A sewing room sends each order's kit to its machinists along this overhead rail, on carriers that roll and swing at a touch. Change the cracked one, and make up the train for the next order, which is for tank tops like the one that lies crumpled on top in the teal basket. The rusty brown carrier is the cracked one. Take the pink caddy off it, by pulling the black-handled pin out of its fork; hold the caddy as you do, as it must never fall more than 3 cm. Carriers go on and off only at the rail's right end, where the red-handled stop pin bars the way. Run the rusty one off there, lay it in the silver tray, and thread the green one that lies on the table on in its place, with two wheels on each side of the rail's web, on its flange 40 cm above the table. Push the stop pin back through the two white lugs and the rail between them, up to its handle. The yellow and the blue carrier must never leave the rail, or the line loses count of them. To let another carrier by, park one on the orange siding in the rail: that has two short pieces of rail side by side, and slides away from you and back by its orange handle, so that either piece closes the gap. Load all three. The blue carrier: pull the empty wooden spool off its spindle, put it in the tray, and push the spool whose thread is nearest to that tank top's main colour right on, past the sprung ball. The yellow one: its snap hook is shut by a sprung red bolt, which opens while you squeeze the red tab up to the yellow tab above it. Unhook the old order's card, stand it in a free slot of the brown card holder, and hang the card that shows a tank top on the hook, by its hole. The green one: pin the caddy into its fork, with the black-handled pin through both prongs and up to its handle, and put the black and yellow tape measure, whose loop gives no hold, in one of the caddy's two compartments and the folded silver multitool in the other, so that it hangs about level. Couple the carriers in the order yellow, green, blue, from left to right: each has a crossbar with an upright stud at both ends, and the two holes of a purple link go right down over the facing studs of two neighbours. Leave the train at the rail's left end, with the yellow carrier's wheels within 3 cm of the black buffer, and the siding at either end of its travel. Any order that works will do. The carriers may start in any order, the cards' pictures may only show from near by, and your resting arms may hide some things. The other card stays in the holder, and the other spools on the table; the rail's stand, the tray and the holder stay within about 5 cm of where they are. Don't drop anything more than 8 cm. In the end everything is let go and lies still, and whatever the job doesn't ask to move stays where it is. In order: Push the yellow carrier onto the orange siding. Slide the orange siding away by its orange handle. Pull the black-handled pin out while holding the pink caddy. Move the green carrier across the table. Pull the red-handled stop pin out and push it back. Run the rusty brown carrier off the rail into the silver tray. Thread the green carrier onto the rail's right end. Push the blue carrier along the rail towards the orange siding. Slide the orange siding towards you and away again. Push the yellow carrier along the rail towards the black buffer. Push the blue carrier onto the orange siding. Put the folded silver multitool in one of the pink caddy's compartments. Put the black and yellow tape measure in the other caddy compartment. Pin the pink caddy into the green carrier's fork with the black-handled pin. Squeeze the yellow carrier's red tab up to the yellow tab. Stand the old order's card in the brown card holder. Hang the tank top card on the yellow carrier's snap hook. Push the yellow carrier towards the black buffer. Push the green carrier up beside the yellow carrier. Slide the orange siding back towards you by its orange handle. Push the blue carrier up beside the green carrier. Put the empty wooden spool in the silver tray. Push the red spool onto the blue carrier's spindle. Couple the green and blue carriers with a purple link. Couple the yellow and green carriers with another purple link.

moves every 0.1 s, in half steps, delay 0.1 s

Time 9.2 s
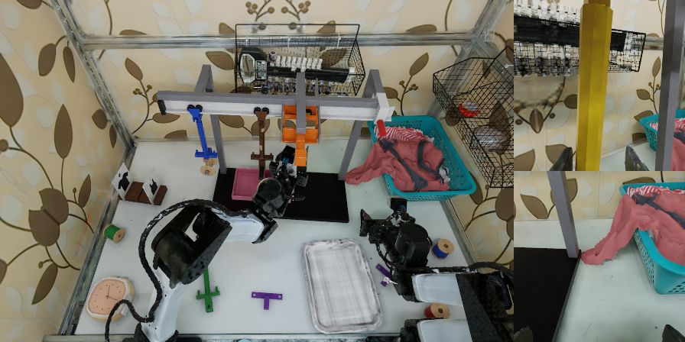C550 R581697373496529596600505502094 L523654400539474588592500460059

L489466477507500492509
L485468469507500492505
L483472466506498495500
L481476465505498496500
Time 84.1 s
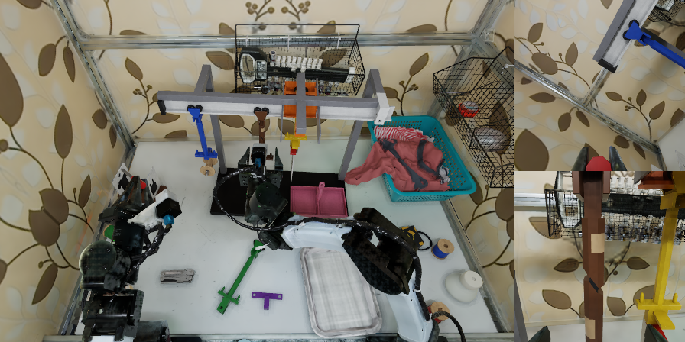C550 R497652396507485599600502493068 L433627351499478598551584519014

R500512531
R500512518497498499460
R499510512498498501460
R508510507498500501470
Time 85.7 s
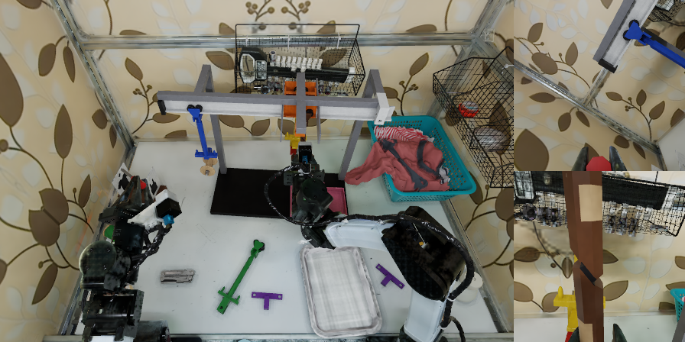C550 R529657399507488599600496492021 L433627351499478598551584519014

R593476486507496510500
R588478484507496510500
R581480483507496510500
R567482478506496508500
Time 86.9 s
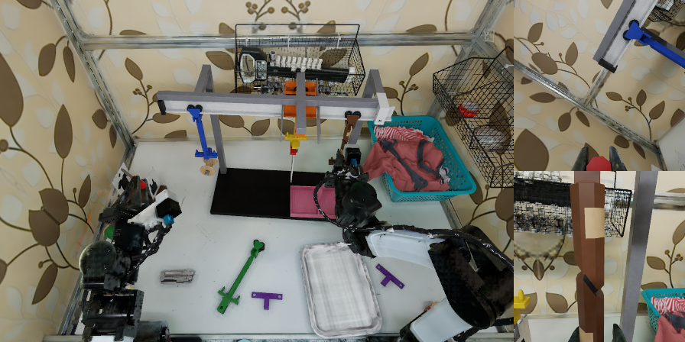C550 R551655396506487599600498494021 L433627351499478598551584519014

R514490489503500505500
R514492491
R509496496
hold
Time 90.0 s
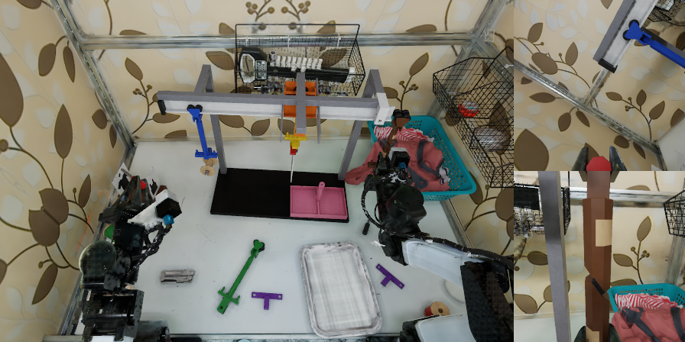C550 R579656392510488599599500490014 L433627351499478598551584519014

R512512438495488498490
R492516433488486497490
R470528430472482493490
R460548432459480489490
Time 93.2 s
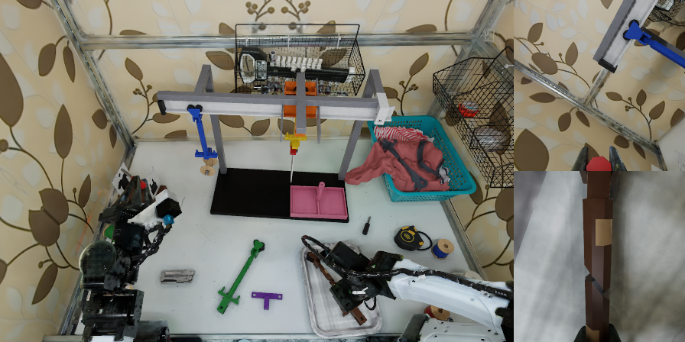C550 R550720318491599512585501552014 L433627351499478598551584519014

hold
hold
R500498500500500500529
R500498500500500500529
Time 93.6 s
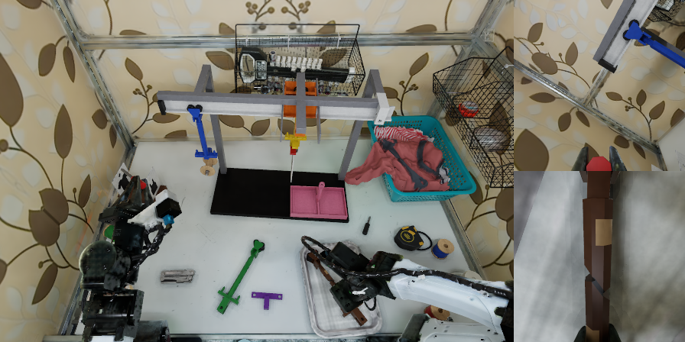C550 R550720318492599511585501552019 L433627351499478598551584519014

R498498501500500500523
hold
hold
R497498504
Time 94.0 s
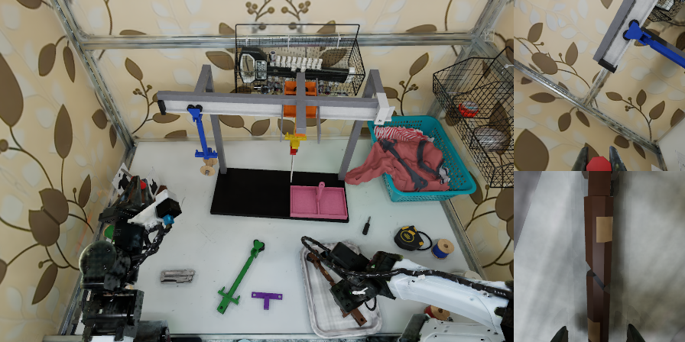C550 R550720318492599511585501552042 L433627351499478598551584519014

R497498504
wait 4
R498490501
R497480499501500502500
R499468498
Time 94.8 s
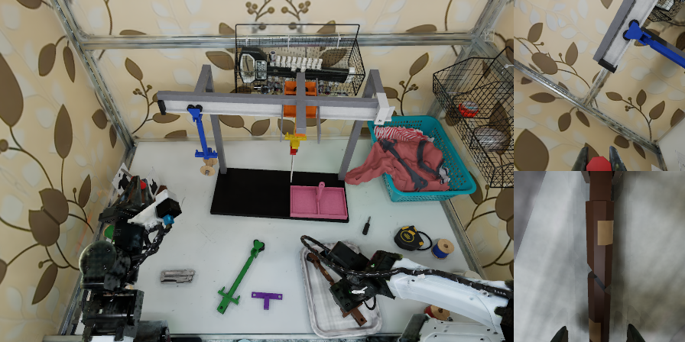C550 R550719318492599511585501552042 L433627351499478598551584519014

R502462495
R502456495502504499500
R501456493501506497500
R482466500500516496514
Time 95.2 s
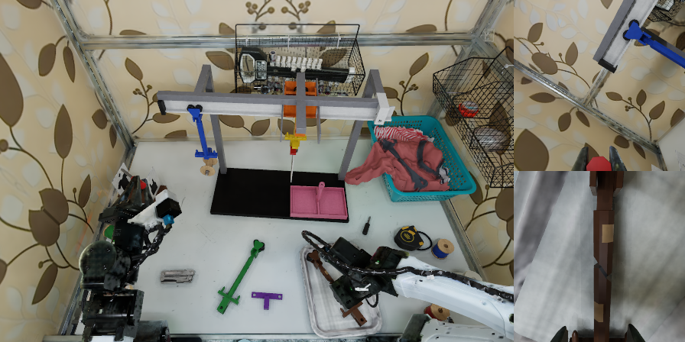C550 R548713318490599512585502553042 L433627351499478598551584519014

R464474509500528496514
R433488522500542496507
R412498529501556497500
R391500537502566499500
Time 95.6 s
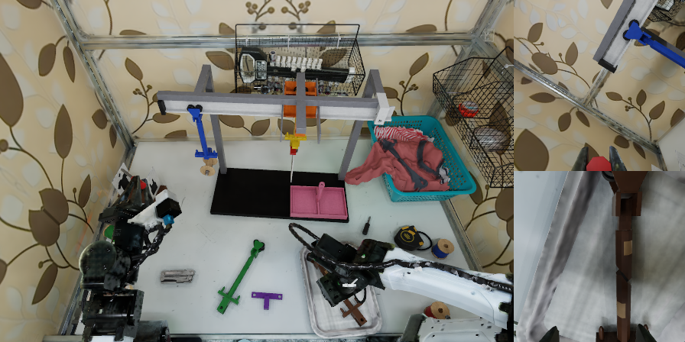C550 R538709320494599510591501542055 L433627351499478598551584519014

R379500543504574503500
R371498550506578504500
R372500549505582502500
R377502544504580500500
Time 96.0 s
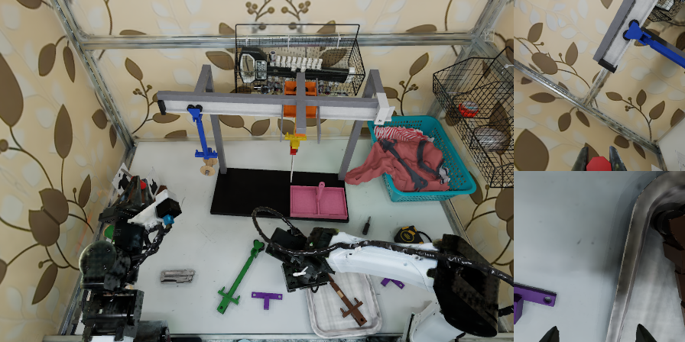C550 R514709327496599512599503511055 L433627351499478598551584519014

R388504539503580496500
R403506534502576495500
R415506530500572491500
R439506525499562489500
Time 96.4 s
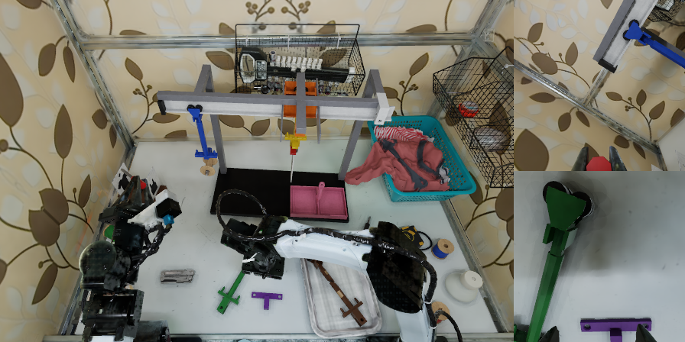C550 R491709333496599513597507477055 L433627351499478598551584519014

R454506520498554487500
R483508511499542485500
R498508505499532485500
R517512498499520485500
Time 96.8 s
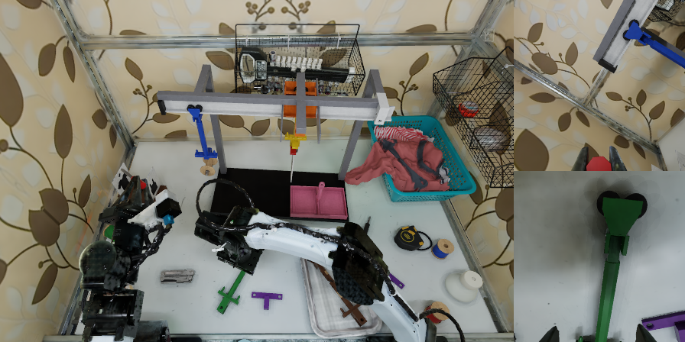C550 R481709337498599512590507458055 L433627351499478598551584519014

R523512498501514484500
R523512498502508486500
R518512500503506488500
R516514501504504489500
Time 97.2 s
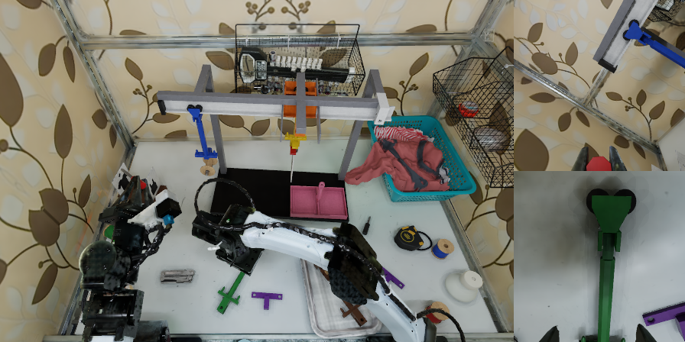C550 R481708336501599511588504452055 L433627351499478598551584519014

R516514501504504489500
R514512502503502492500
R512508501502500495500
R507506501
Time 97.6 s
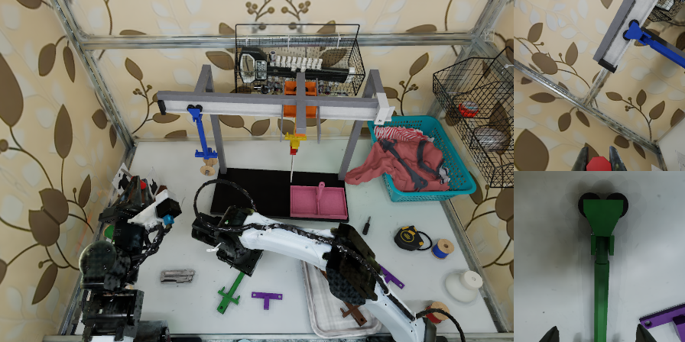C550 R483709337504599512587503451055 L433627351499478598551584519014

R506506499
R504504498
R504502498
hold
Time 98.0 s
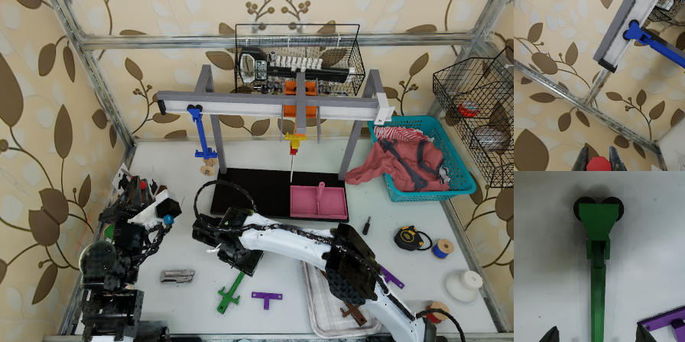C550 R484710337506599512587501451055 L433627351499478598551584519014

hold
R496496502
R496496500
R496496502
R496496502
R496496502
R497496499
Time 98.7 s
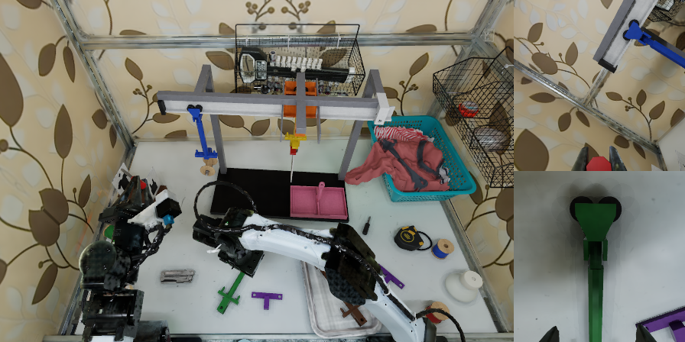C550 R484711336506599512587501451055 L433627351499478598551584519014

R497496499
R498496501
R498496501
R498496501
R500496500
R502504504
R503514507
R505526511
R505530511
R502538513
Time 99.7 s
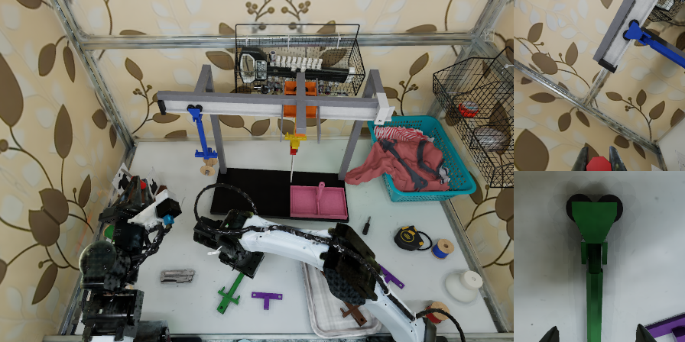C550 R484713336506599512588500452055 L433627351499478598551584519014

R503544516501498502500
R502544517
R502542517
R499532512
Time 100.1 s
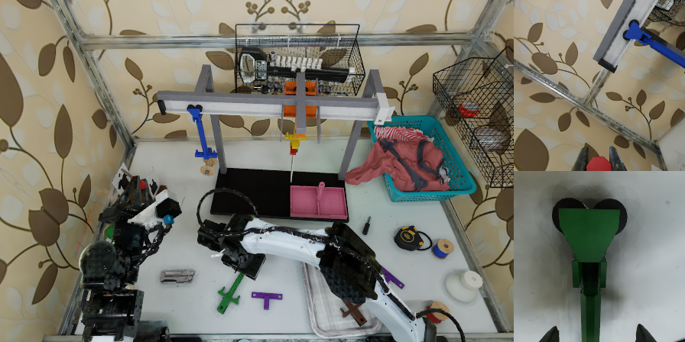C550 R485719338505599512588501452055 L433627351499478598551584519014

R500524509
R501518506
R503516505
R504516505
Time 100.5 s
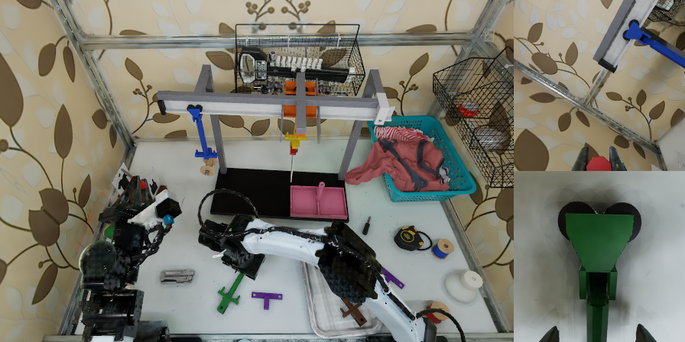C550 R484720338504599513588503453055 L433627351499478598551584519014

R506516504
R506516504
R505516502
R504512500
R504506498
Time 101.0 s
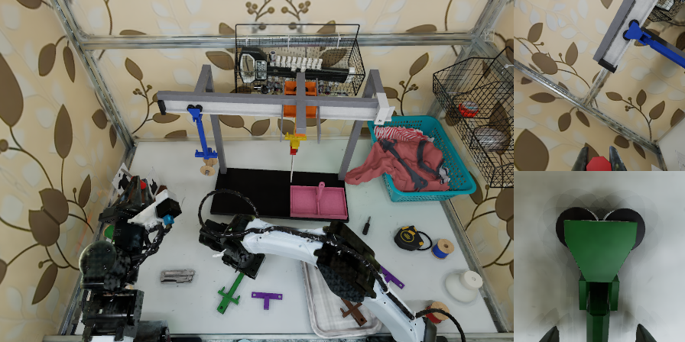C550 R485722339505599512588502453055 L433627351499478598551584519014

hold
hold
hold
hold
R498498501500502500460
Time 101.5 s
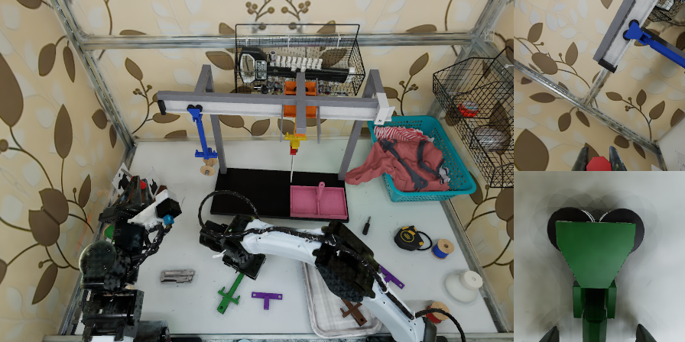C550 R485723339505599512588501453055 L433627351499478598551584519014

R498498501500502500460
R498498501500502500465
R500498500500502500484
R500498500500500500487
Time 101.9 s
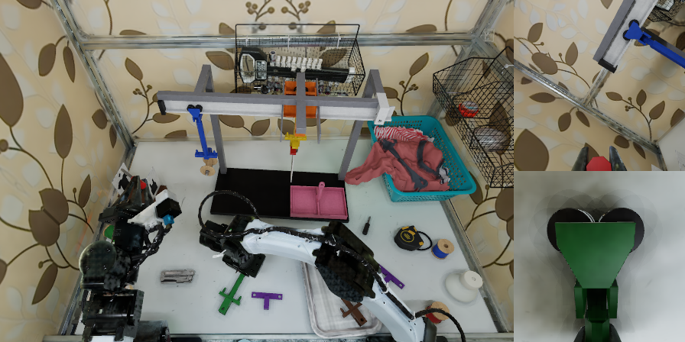C550 R485723339505599512588501453014 L433627351499478598551584519014

R498498501500500500487
R500498500500500500487
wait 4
R500482500
R499466498
R510438511504498500490
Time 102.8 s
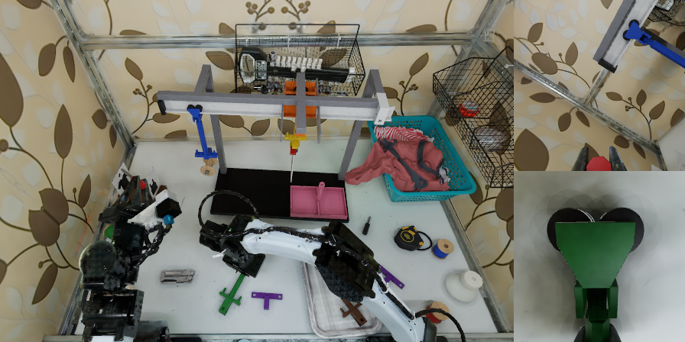C550 R485721339506599512588500453014 L433627351499478598551584519014

R522416523509496500490
R562404550521488497490
R594386579532480498490
R621374597543474497490
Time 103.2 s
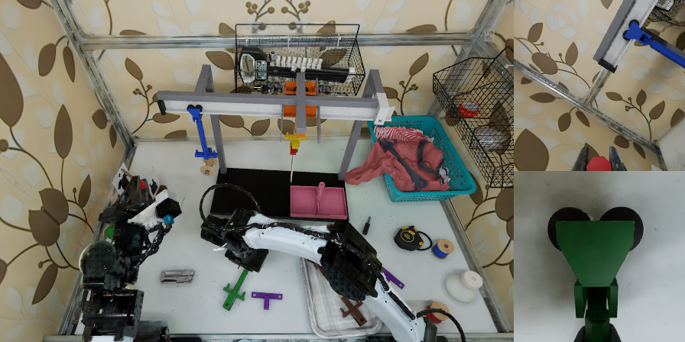C550 R493714343510598516589498455014 L433627351499478598551584519014

R626376608551468495490
R620384606557464494490
R616392601560462491490
R613390599564462489490
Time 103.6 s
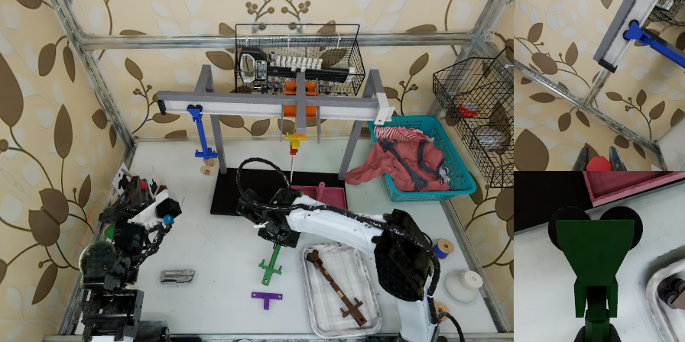C550 R513701356512593535594501465014 L433627351499478598551584519014

R610382602567462487490
R613376601570466488490
R616374597573468485490
R617374590574472484490
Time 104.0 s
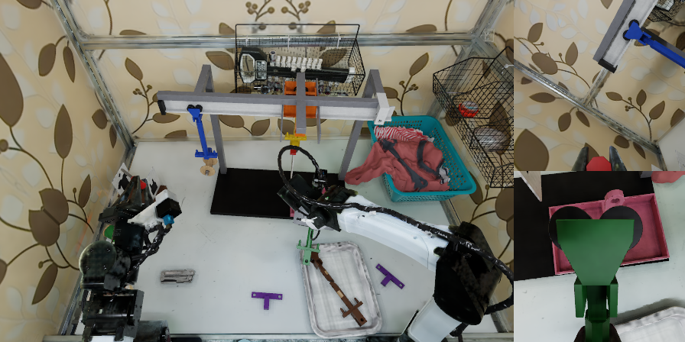C550 R535688368511581558598501480014 L433627351499478598551584519014

R616374584574474482490
R610374575575478481490
R604372567575478481490
R592368557578478482490
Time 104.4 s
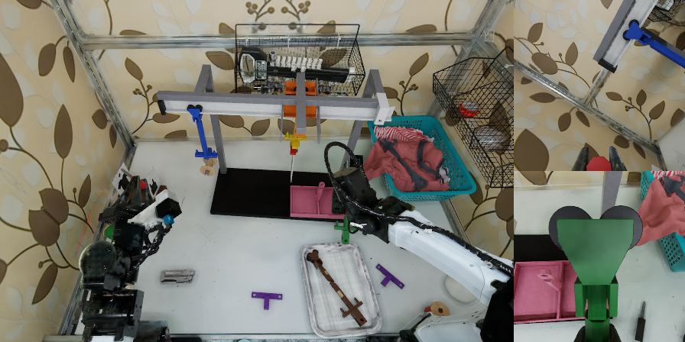C550 R561676378514559580599493488014 L433627351499478598551584519014

R584362553578476482490
R571352546582474480490
R564342540584472477490
R552336528587472473490
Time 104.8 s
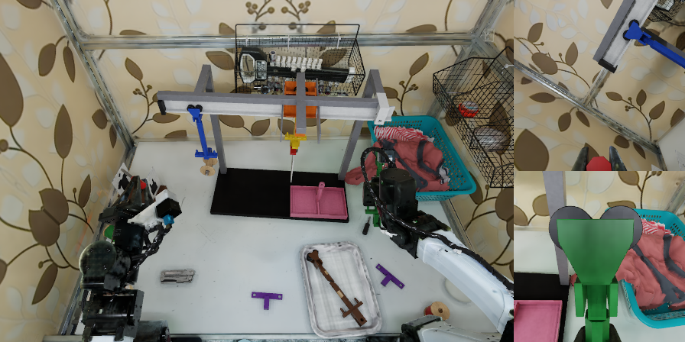C550 R579666384515536592598485490014 L433627351499478598551584519014

R543330519588470471490
R523334511582470471490
R508338503577470471490
R488348503568474476490
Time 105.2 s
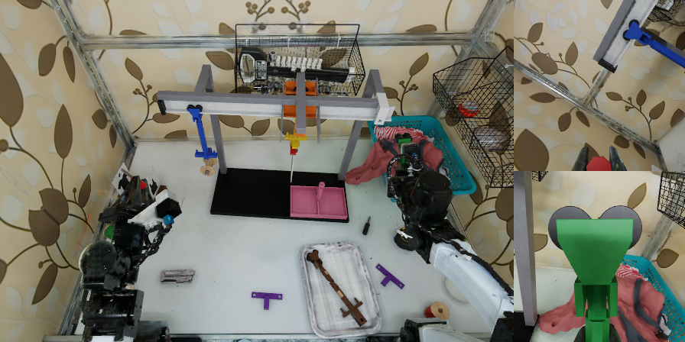C550 R590654388512511599597475491014 L433627351499478598551584519014

R478362504559478480490
R469390509545484487490
R470400512539490492490
R476402505538492495490
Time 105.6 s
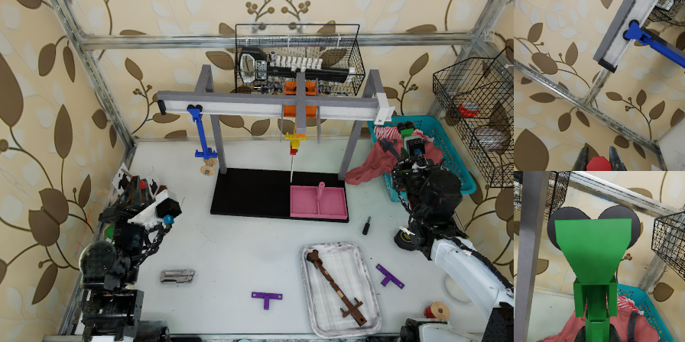C550 R588648392505501600595470495014 L433627351499478598551584519014

R479406502536494496490
R486420494532494498490
R488430490528494498490
R491432486528496498490
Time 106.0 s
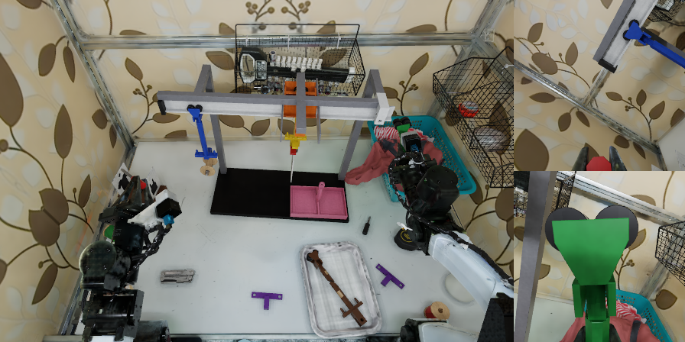C550 R587647393504499600595470496014 L433627351499478598551584519014

R491430486529496499490
R491430486529496499490
R489430487529496499490
R491430486529496499490
R491430486529496499490
R492434488526496498490
R492440488524496499490
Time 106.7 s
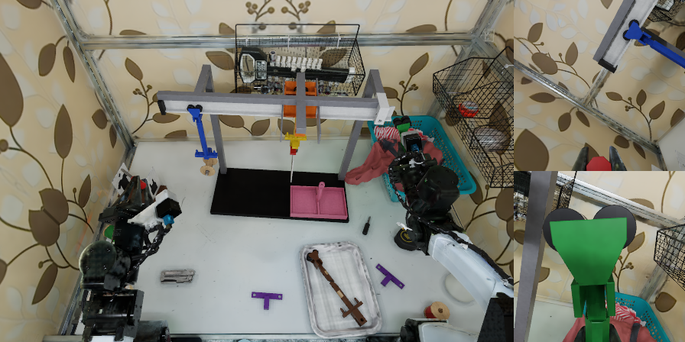C550 R587644393504496600595470495014 L433627351499478598551584519014

R495450489520496499490
R497462493515498499490
R497478495508498498490
R497492499
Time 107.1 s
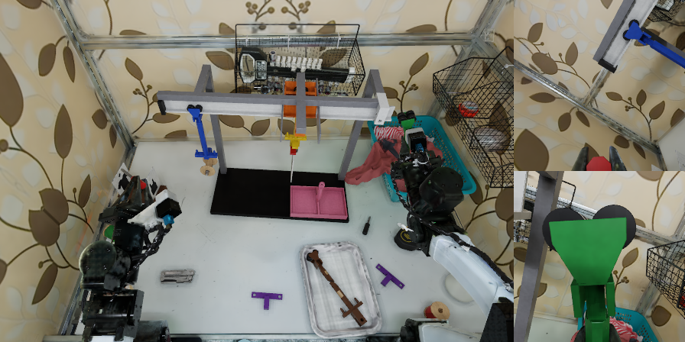C550 R586638392503487599595470493014 L433627351499478598551584519014

hold
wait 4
R499502503499500503490
R497502504500500504490
R495502504500500509490
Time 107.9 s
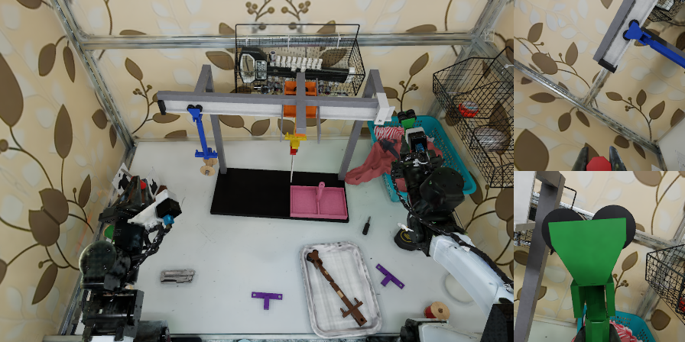C550 R586637392502486599595470494014 L433627351499478598551584519014

R493502508501500511490
R492502511500500513490
R495504512500502513490
R499506512500504513490
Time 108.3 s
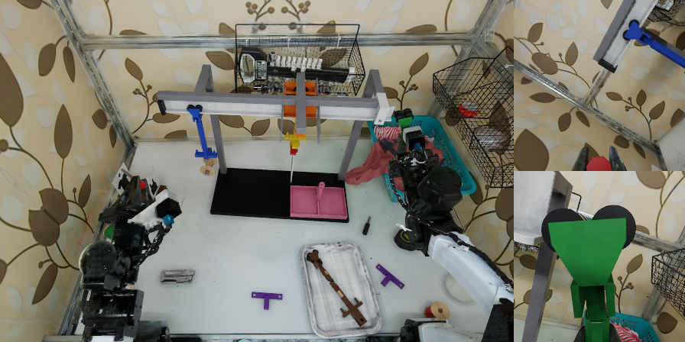C550 R583636392500486599596472496014 L433627351499478598551584519014

R503510510499504512490
R504510509499504507490
R506508508498504505490
R506506508
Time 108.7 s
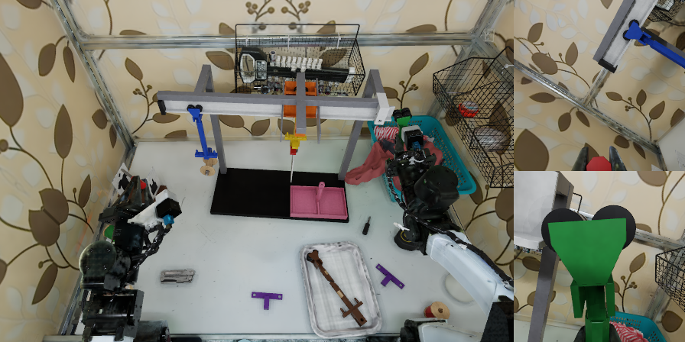C550 R582637393500486599597474496014 L433627351499478598551584519014

R508506507
R507508505
R507512505
R505510506
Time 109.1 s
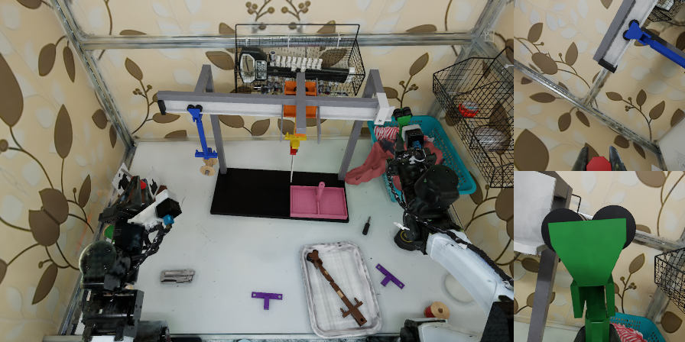C550 R583637393501486599597475495014 L433627351499478598551584519014

R504508505
R504504503
hold
hold
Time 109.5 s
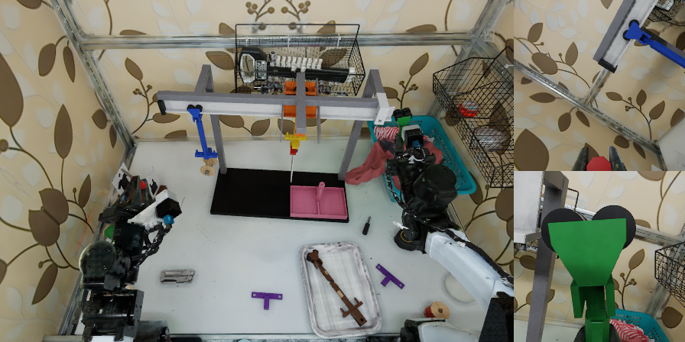C550 R583638393502487599597476495014 L433627351499478598551584519014

R499498498
R497498499
R496500500
R491500500
R487500500
R485500501
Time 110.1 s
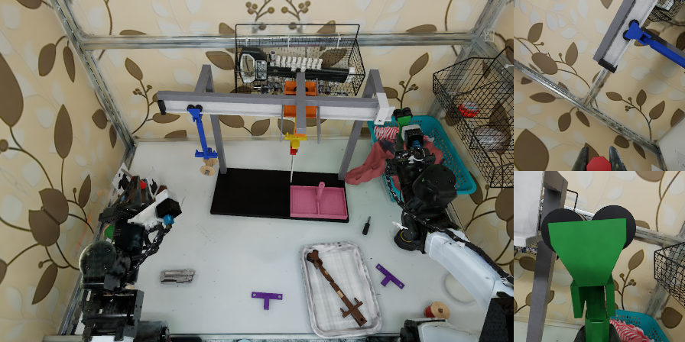C550 R582638393503487599597477494014 L433627351499478598551584519014

R485500501
R487500502
R487500502
R486498503
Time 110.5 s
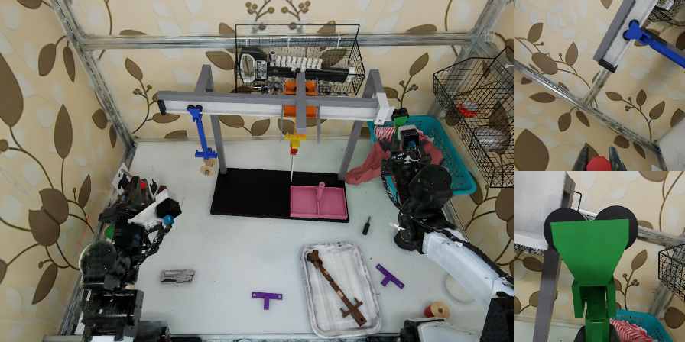C550 R580638393503487599597477495014 L433627351499478598551584519014

R483498502
R485498501
R485498501
R486500503
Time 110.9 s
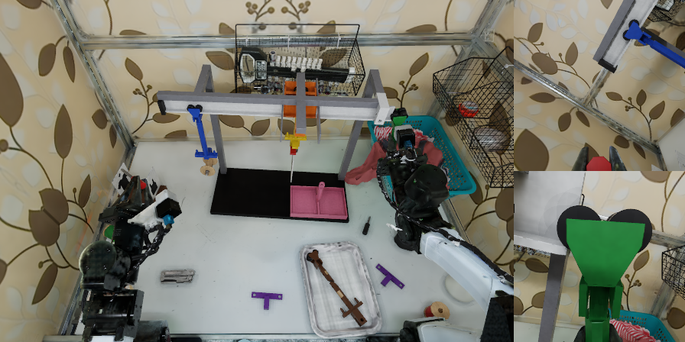C550 R578638394502487599597478495014 L433627351499478598551584519014

R486500503
R486500503
R486500503
R486500503
